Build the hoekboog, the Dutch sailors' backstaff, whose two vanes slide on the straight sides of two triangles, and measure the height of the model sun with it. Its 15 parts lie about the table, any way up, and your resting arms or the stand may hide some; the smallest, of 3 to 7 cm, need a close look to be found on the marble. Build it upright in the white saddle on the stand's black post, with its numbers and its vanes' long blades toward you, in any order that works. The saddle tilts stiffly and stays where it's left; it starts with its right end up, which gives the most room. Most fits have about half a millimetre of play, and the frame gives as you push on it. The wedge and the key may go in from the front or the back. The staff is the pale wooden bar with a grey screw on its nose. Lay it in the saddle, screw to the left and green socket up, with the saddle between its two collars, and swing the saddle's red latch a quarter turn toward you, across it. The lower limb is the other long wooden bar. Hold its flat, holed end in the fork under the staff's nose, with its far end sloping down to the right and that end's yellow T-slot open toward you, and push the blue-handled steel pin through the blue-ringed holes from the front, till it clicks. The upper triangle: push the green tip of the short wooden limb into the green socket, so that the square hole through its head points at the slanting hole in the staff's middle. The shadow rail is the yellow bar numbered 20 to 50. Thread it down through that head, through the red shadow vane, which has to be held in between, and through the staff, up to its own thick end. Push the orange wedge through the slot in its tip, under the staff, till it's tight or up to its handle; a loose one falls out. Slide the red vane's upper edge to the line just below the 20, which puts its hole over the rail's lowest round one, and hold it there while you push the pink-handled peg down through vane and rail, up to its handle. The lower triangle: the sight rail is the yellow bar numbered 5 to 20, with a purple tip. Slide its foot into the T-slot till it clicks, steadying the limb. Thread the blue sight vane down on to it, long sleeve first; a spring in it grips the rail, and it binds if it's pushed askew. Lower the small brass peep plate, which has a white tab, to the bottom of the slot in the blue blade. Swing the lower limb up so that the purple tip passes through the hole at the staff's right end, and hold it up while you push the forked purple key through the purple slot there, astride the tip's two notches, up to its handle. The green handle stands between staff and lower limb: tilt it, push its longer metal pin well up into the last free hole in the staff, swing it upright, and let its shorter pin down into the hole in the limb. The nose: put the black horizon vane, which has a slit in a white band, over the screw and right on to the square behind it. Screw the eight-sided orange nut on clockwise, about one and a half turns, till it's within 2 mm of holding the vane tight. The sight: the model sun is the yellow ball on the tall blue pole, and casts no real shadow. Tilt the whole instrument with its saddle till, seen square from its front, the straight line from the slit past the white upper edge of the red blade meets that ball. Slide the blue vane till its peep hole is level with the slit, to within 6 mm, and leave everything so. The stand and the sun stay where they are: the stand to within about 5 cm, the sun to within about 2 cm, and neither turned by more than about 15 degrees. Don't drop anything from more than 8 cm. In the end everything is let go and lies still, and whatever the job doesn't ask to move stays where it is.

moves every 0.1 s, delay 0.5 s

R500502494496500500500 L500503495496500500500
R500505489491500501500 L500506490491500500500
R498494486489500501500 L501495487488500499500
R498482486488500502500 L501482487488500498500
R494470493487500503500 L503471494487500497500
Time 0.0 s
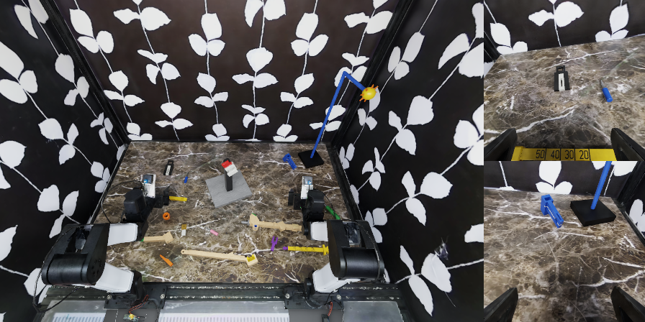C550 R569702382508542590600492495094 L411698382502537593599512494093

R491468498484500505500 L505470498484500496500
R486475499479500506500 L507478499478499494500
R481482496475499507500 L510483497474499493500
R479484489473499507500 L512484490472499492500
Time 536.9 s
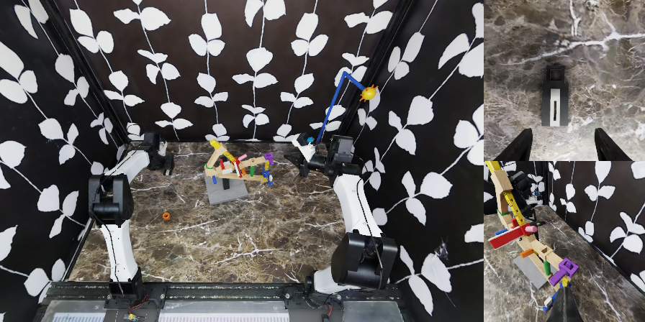C550 R541646382421529554554491584000 L411706417503589546600497500062

R495498492504496501500 L494506505
R495499493503496501500 L496504503
R496499494502497501500 L497501502
R497499497 L499499502
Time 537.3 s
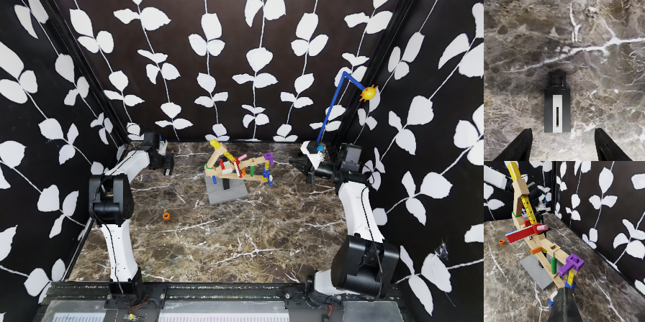C550 R544646378417522551550490586000 L411705418502587549600498498062

R499500498
hold
hold
hold
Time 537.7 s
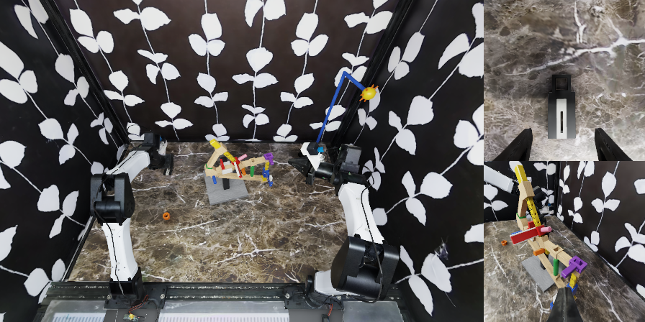C550 R543645376416520550548489587000 L410707419500587549600500499062

hold
hold
L501504504
L501508508
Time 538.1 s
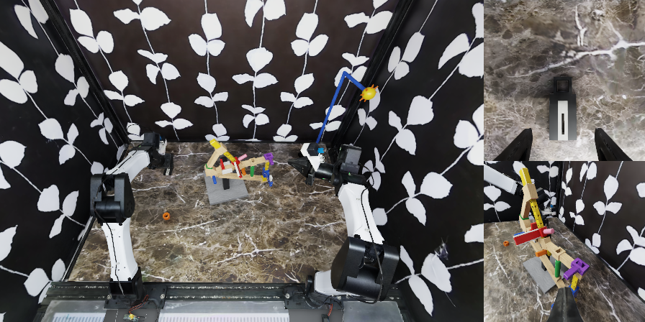C550 R543645376415519549547488587000 L409707420500587549600501499062

L501515510
L500519509
L500519509
L500511507
L500507508
L500504507
L500505507
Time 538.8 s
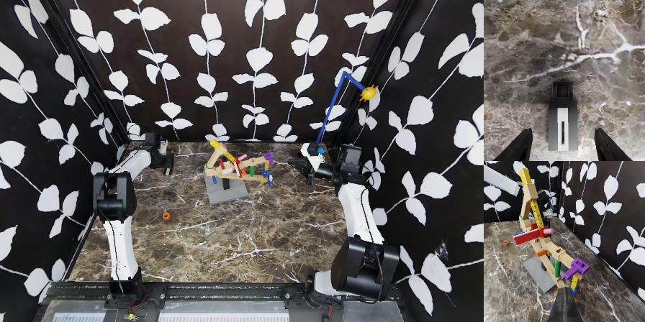C550 R543645376415519549547488587000 L409710422500587549600501499062

L500507506
L500507504
L500507504499500499500
L500507503
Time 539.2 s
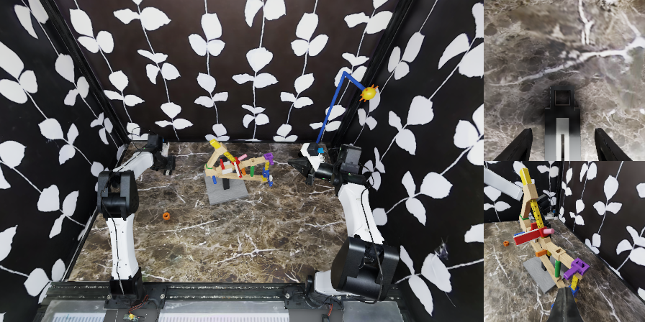C550 R543645376415519549547488587000 L409715424500588548600500499062

L500505502
L500504498
L500502498
L500501498
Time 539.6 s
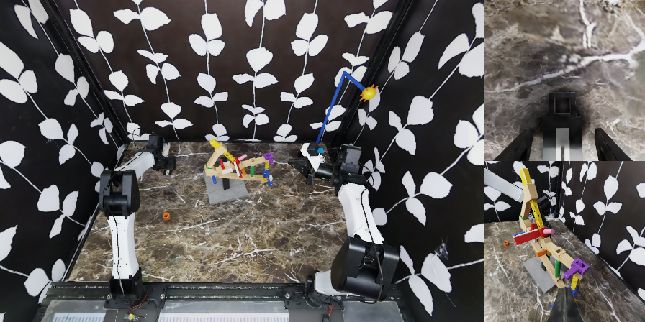C550 R543645376415519549547488587000 L409717426500587549600500499062

L500501498
L500501498
L500501498
L500501498
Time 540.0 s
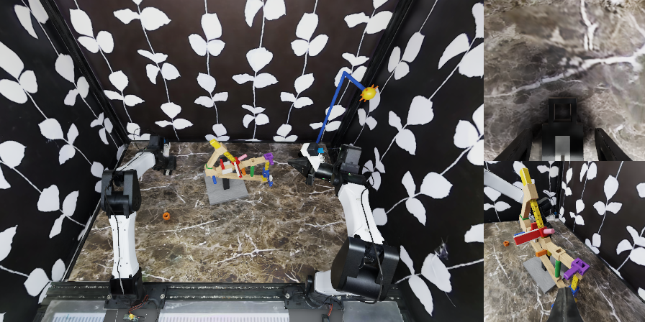C550 R543645376415519549547488587000 L409718427500587549600500499062

L501501498
L501501498
L501501499
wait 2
L501501500500500500460
L501500500500500500460
L501500500500500500460
L501500500500500500462
L500500500500500500462
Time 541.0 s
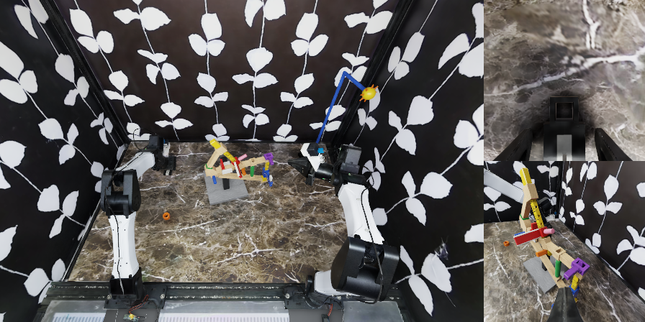C550 R543645376415519549547488587000 L409718427500588548600500499062

L501500500500500500462
hold
hold
hold
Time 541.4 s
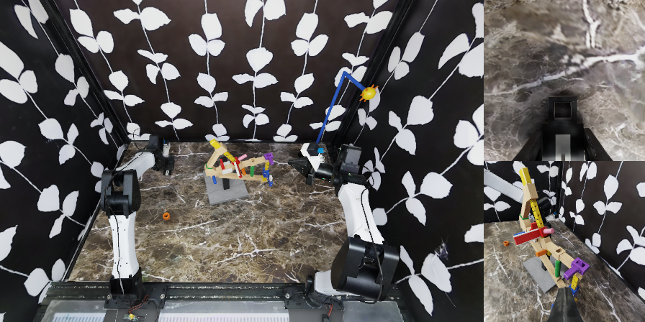C550 R543645376415519549547488587000 L409719426500588548600500499039

hold
L501497498499500500490
L502494496498500500490
L504482496498500498490
L507471497500500495490
L516457495504499486490
L525447490508498478490
L535435477511496467490
L540427467514495458490
L541426461515494453490
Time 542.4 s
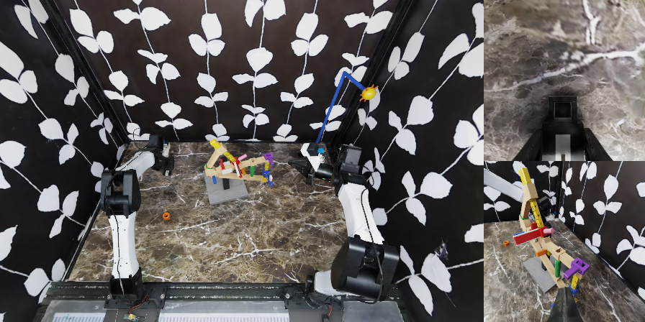C550 R543645376415519549547488587000 L409718426500589546600500499039

L541428459515493451490
L540431458515494451490
L541431457515494451490
L539430457515495452490
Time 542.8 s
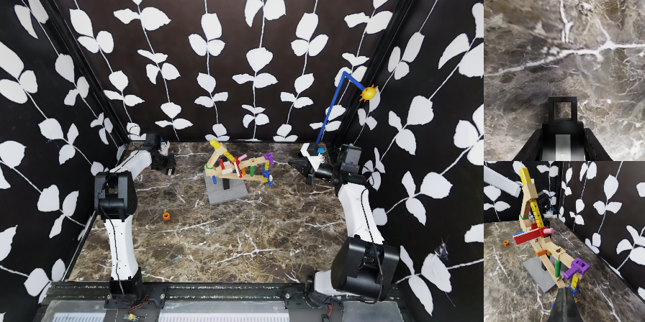C550 R543645376415519549547488587000 L416709420517586547598480501039

L536429457516495453490
L533431459516495456490
L532434458516496458490
L530437460516496462490
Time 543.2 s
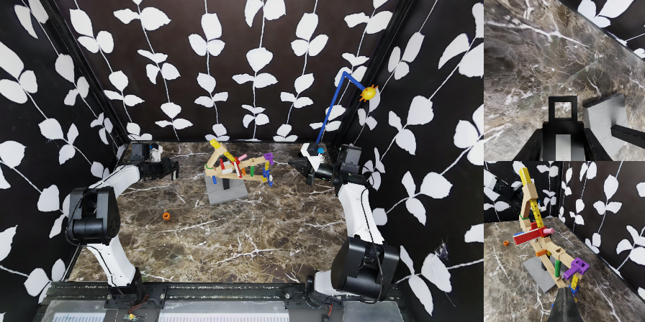C550 R543645376415519549547488587000 L427694403546568557579439508039

L528440460515496464490
L525446464514496468490
L522452467514495471490
L523464476511495478490
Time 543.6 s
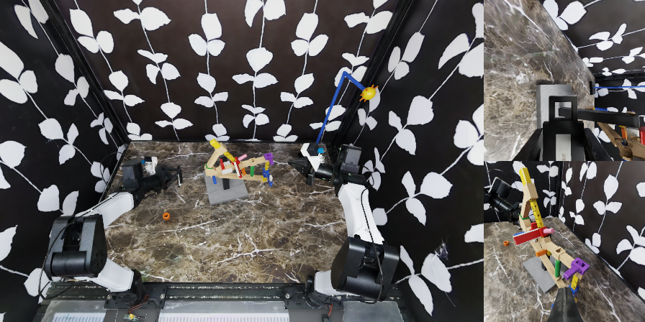C550 R543645376415519549547488587000 L436683387563540567546411510039

L524473482509496483490
L521478490508498490490
L517485494506499495490
L508490497505499497490
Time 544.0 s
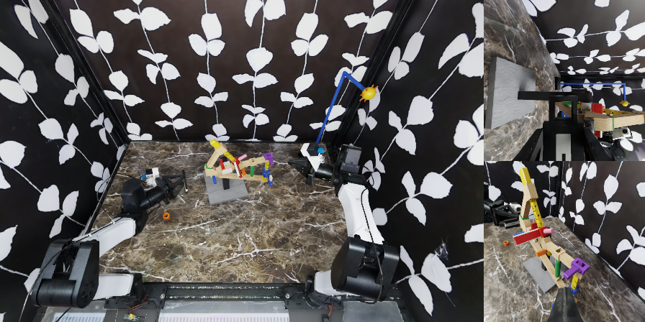C550 R543645376415519549547488587000 L446674374569514571515401505039

L503492498504499498490
L499489498505498498490
L499488498505499498490
L499488497506499498490
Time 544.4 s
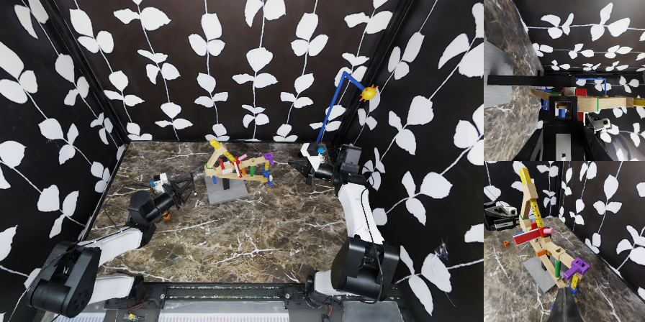C550 R543645376415519549547488587000 L455670369570502571501400502039

L500488497506499498490
L500490497505499499490
L500494497503500499490
L499497497
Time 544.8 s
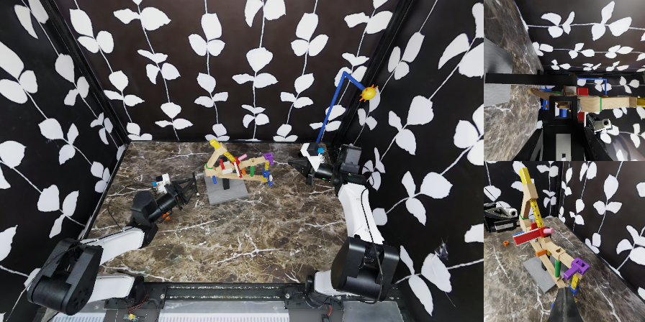C550 R543645376415519549547488587000 L456670369570503571501400503039

L499498498
L499499498
L500499499
hold
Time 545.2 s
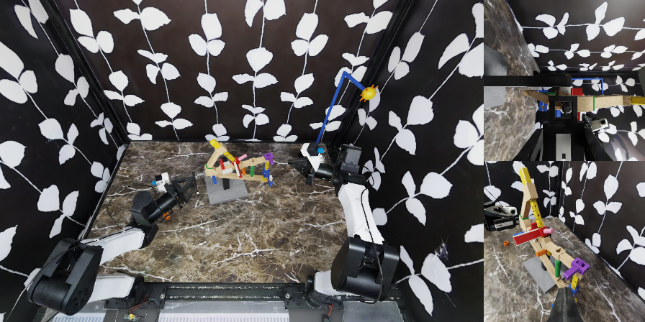C550 R543645376415519549547488587000 L456668369570499572499400499039

hold
hold
hold
L501502501
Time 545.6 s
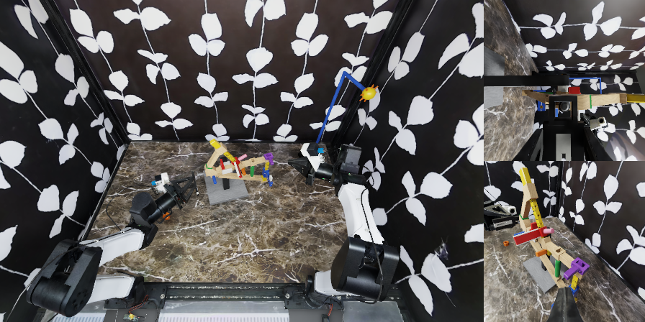C550 R543645376415519549547488587000 L456667368569498572499400498039

L503502501
L504501502
L505501502
L506501503
L505501504
L506501505
L505501506
L506500507
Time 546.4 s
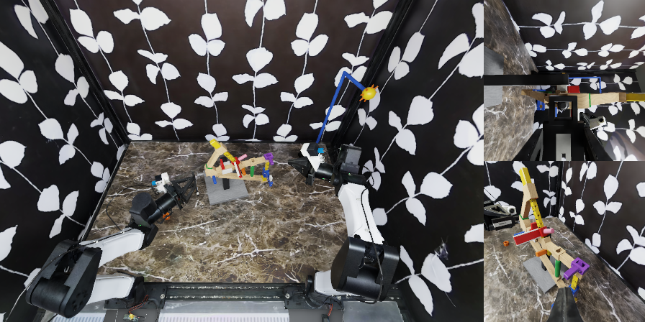C550 R543645376415519549547488587000 L457667368570498571499400498039

L506498507
L505497507
L504496506
L503496506
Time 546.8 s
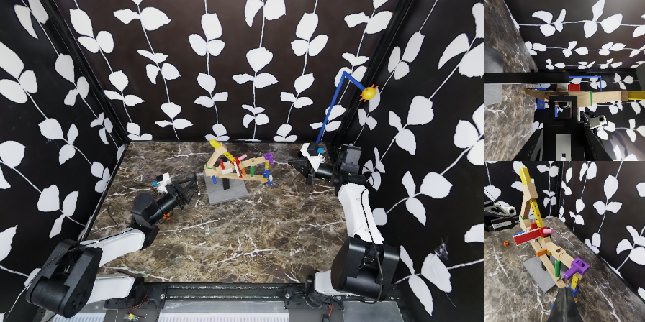C550 R543645376415519549547488587000 L458667368570498571499400498039

L503497505
L503497505
L503497505
L503497504
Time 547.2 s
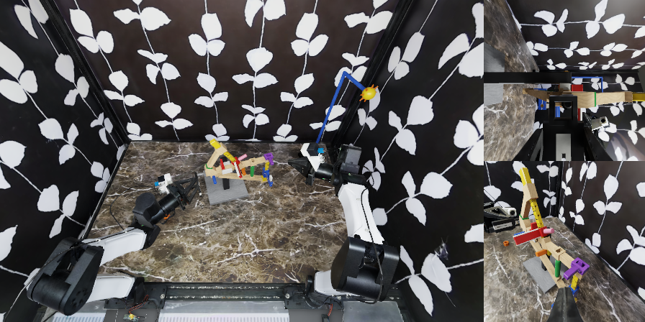C550 R543645376415519549547488587000 L459668368570499572499400499039

L502498502
hold
hold
hold
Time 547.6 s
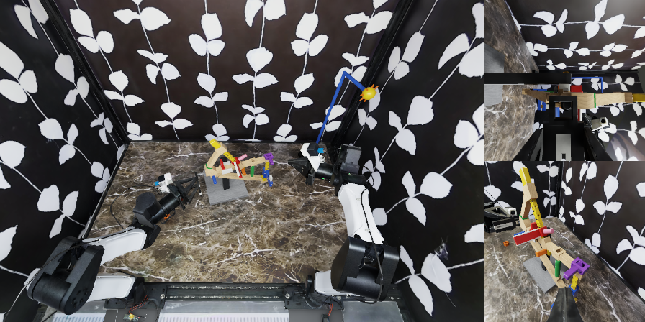C550 R543645376415519549547488587000 L459668369570498572499400499039

hold
hold
L501500501
L503499502
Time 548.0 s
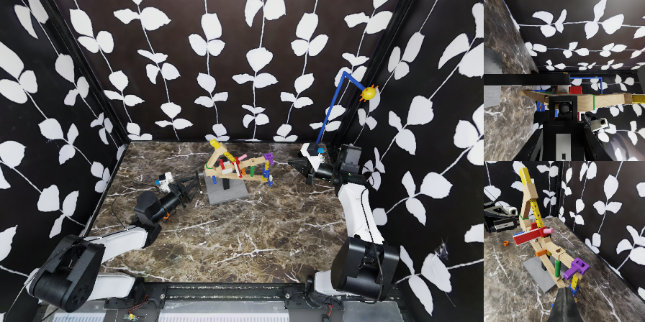C550 R543645376415519549547488587000 L460667369570498572499400498039

L505499502
L505500502
L505501502
L505501502
L505501502
L504501502
L503501502
hold
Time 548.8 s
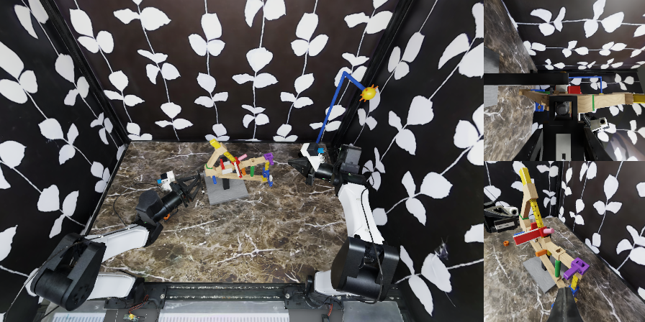C550 R543645376415519549547488587000 L462667370570498571499400498039

hold
hold
hold
hold
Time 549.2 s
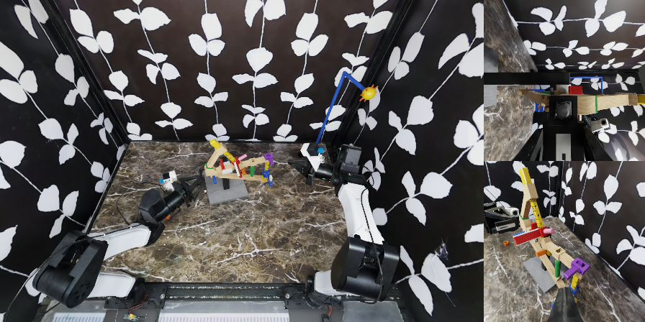C550 R543645376415519549547488587000 L463667370570498571499400499039

L499499501
hold
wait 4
L501501500
L502501501
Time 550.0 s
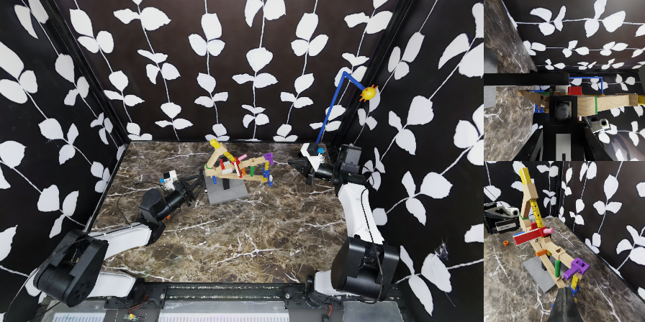C550 R543645376415519549547488587000 L464667371570498572499400498039

L504501501
L505501501
L506501501
L505501501
L504501501
L502501501
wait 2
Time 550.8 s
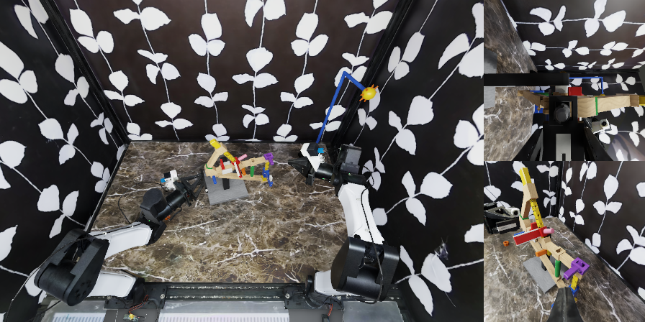C550 R543645376415519549547488587000 L465667371570498572499400498039

hold
L502500500501502499490
L504500499501504497490
L505500498501505498490
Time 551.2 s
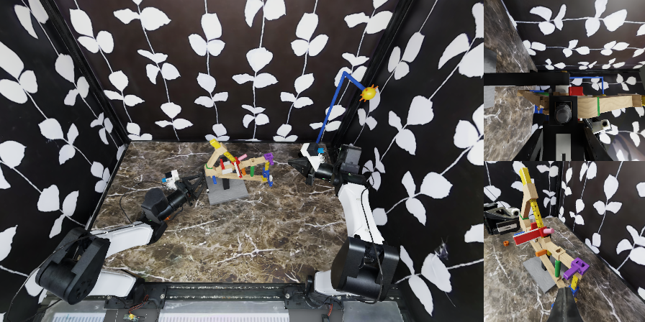C550 R543645376415519549547488587000 L465667371570498572499400498039

L505499497500504498490
L506499496499504498490
L506499496499504498490
L506499496499504498490
L506499496499504498490
L506499496499504499490
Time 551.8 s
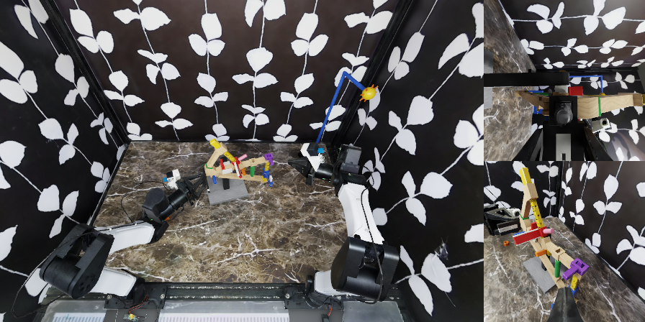C550 R543645376415519549547488587000 L466667372571496571498400497039

L506499496499504499490
L504500497499503499490
L502500498499502498490
L501500499
L500500500499501498490
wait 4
L500500500499501499490
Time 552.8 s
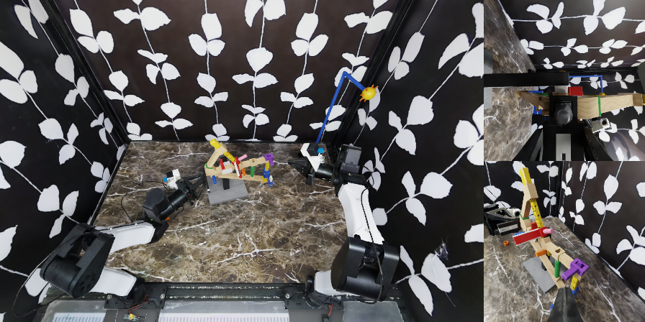C550 R543645376415519549547488587000 L466667372571496571498400496039

L501500500500500500490
L501501500500500500519
L501501500500501500519
L501500500500501500517
L501499499
L501498499
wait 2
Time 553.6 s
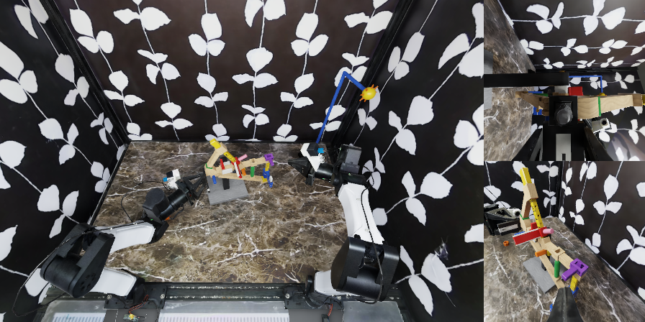C550 R543645376415519549547488587000 L466667372571496571498400496048

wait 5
L499500497
L498502495500501500500
L492505489498502501500
L486509482497502502500
L480518476493501504495
L475527477489500507495
L476536481483499510495
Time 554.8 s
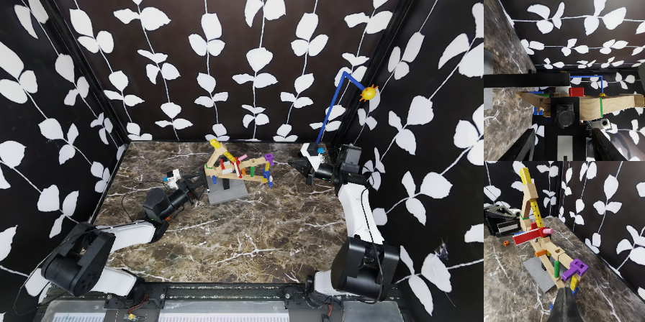C550 R543645376415519549547488587000 L466667372571496571498400496056

L477542485479498513500
L479546487476498515500
L479551488473498517500
L478549488472497518500
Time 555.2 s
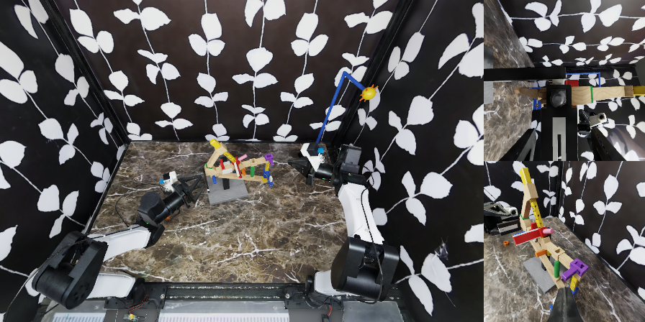C550 R543645376415519549547488587000 L463666367572496570499400496053

L476544488472497519500
L473542485472496520500
L469544483470495522500
L465546481467494524500
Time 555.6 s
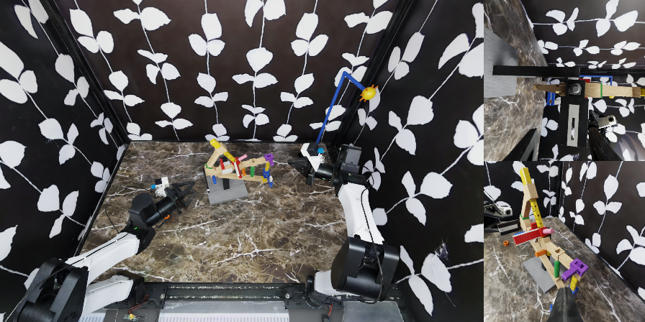C550 R543645376415519549547488587000 L456671364569511571508401508050

L461546480465493526500
L458548479463492528500
L455550476461492530500
L453550474460491531500
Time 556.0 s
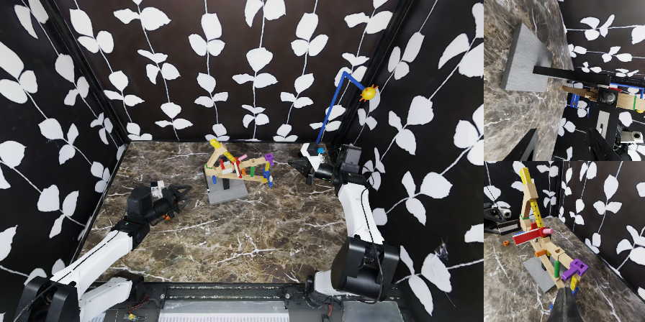C550 R543645376415519549547488587000 L451678362564537568523407529050

L451546473460491531500
L451543473460491531500
L451540473460491530500
L455537475463492528500
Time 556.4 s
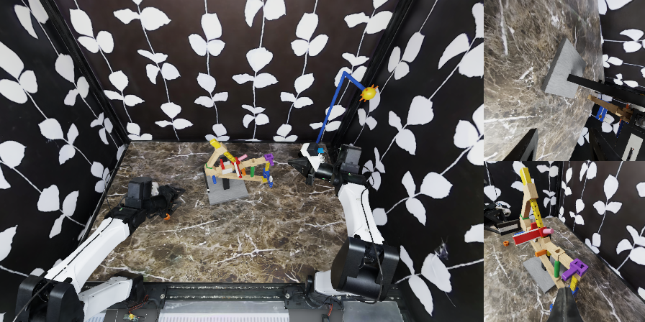C550 R543645376415519549547488587000 L442685361548566558540425552050

L458533476466492525500
L468525479473494519500
L476518483480495513500
L482510483486496509500
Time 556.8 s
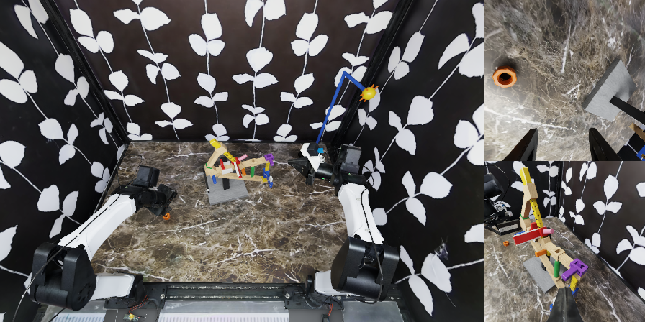C550 R543645376415519549547488587000 L432695361524591535551458575050

L485507481489496507500
L486506480490496506500
L487506481490496505500
L488506481490497504500
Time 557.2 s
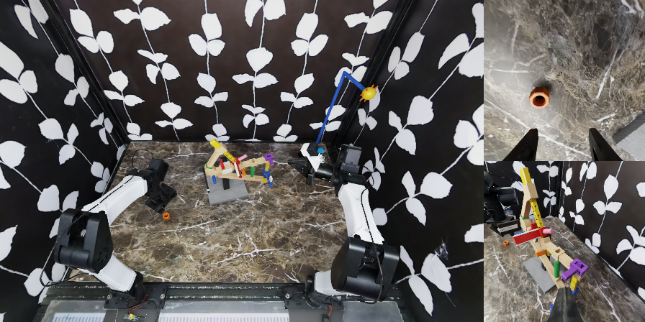C550 R543645376415519549547488587000 L425704362504599513553487584050

L488505481491497504500
L490505483492497504500
L493504487493498503500
L496503490495498502500
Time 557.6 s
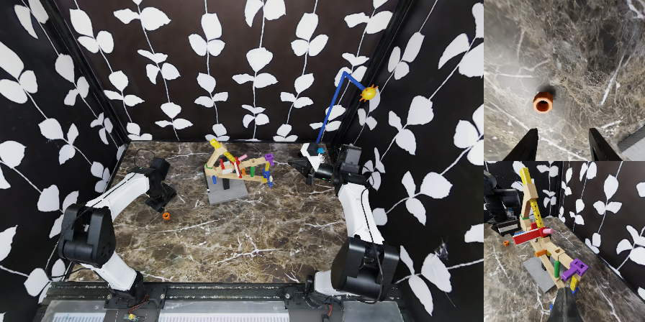C550 R543645376415519549547488587000 L424705362501599510553491584050

L498502494497499501500
L499500497
hold
hold
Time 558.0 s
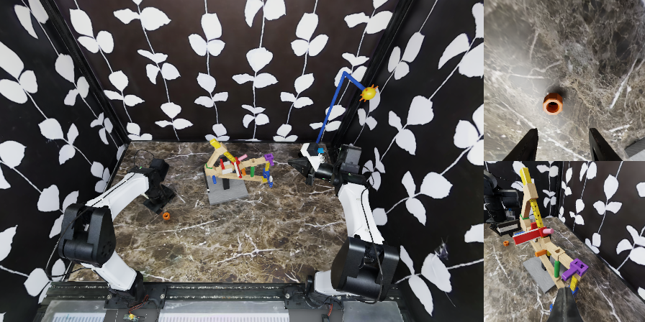C550 R543645376415519549547488587000 L421705359498600505552496585050

hold
L502506504502503498500
L503511508503506497500
L503520508503508495500
